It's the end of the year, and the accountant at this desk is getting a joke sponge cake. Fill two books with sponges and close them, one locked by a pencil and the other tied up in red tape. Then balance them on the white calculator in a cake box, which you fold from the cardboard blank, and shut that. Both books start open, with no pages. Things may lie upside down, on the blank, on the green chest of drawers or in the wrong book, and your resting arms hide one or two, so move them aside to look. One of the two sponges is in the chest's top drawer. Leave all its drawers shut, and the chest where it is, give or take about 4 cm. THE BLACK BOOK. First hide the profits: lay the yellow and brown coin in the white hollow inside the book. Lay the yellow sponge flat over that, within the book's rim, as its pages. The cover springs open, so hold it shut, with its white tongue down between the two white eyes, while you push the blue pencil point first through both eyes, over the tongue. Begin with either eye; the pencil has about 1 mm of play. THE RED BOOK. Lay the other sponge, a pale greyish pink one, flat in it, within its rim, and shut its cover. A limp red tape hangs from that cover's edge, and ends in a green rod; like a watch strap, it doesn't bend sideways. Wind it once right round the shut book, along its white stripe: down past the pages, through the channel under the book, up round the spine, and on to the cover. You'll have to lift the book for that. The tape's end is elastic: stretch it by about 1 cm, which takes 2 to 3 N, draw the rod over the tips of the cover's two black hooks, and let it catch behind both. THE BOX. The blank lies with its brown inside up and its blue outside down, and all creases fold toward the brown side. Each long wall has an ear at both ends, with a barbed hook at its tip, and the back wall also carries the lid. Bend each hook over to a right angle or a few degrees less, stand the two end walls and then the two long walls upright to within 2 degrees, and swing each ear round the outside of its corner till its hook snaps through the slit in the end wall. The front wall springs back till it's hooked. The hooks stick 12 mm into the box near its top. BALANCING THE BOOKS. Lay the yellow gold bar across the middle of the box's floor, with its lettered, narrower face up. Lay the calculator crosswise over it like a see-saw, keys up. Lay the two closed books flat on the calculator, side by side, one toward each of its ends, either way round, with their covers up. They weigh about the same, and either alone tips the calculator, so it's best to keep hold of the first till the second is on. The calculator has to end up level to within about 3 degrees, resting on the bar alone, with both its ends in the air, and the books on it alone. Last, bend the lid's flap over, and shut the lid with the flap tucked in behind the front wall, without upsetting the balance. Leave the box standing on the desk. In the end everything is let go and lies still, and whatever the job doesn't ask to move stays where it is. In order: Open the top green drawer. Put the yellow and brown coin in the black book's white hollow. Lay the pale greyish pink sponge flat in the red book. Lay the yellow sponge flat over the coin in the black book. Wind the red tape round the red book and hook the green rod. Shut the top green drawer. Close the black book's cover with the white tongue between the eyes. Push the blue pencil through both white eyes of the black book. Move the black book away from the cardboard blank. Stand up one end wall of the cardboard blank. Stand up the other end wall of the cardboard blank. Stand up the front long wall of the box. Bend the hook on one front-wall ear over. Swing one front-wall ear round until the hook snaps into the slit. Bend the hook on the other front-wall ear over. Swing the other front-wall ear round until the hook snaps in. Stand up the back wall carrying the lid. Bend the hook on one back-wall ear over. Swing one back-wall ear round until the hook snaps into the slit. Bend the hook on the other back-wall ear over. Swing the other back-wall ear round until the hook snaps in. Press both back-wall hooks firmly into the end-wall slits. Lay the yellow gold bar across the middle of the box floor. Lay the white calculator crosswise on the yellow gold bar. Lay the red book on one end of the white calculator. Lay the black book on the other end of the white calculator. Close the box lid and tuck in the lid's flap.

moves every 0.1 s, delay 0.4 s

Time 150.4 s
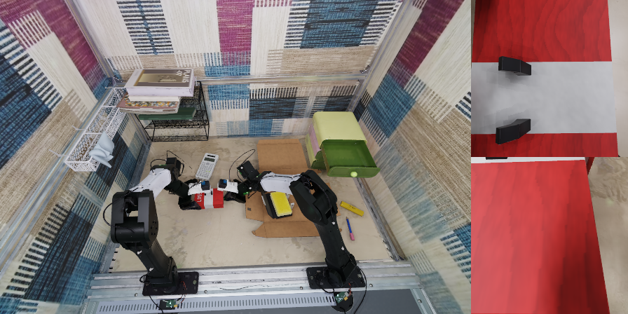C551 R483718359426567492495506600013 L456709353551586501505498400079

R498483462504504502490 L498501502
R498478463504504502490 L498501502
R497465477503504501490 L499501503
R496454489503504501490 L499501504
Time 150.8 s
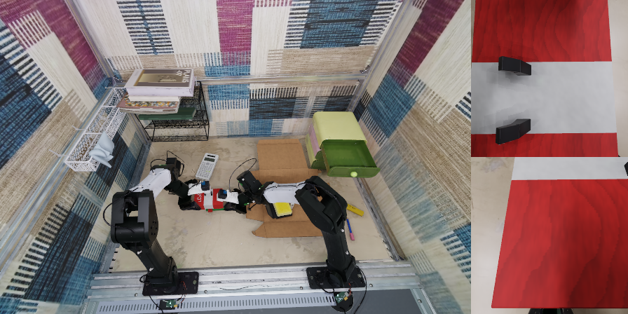C551 R483717346426567494495504600013 L456709353551586500505497400079

R497458499503504501490 L499501503
R498454503503503501490 L500501503
R499452502502503500490 L500500503
R500446502502502500490 L500500503
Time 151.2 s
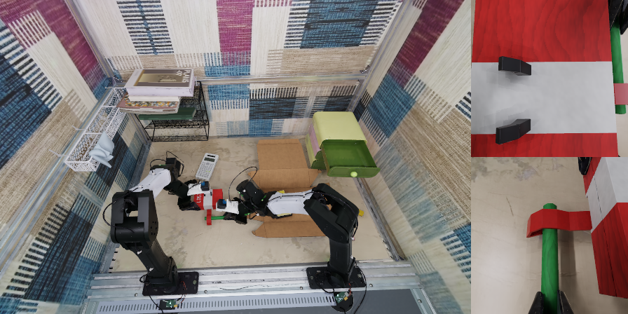C551 R483712335426567494495503600013 L455709353550586500505497400079

R500442502503502501490 L501500503
R499468509502501501490 L501509502
R498496516501500501490 L502518501500499500490
R498512517500499501490 L502521499
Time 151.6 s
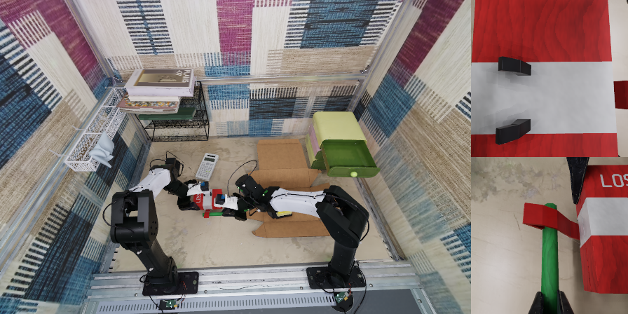C551 R483701335426567495496503600013 L455709353550587500504498400079

R496519521 L502525496497499499490
R495516525503499502490 L502526496497499499490
R495512529504499502490 L501527497
R495509527505499503490 L501526496
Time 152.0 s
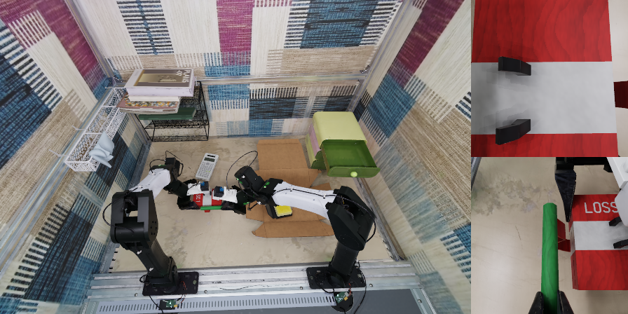C551 R482693338426567495496504600013 L454711354550587502504500400079

R495505521504499503490 L501521496
R496504517504499503490 L501518497
R496502516504500503490 L501517497
R495501516504500503490 L501517496
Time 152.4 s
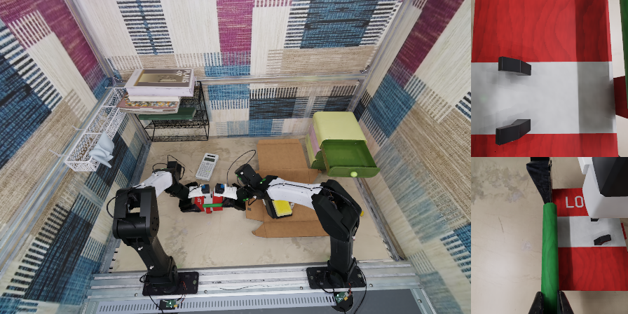C551 R482701345426567493496506600013 L455717354550586501504499400079

R495500514504499503490 L501516494
R495499513504499503490 L501515494
R495497510504499503490 L501513494
R496496507503499503490 L501511494
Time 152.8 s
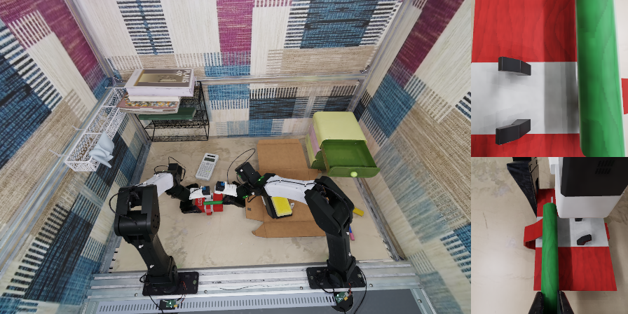C551 R482705349426567493496506600013 L455720354550586502505499400079

R496494505503500503490 L501510493
R497492503503500502490 L501506494
R498491502503501501490 L501504495498500500490
R499490501503501501490 L501502496
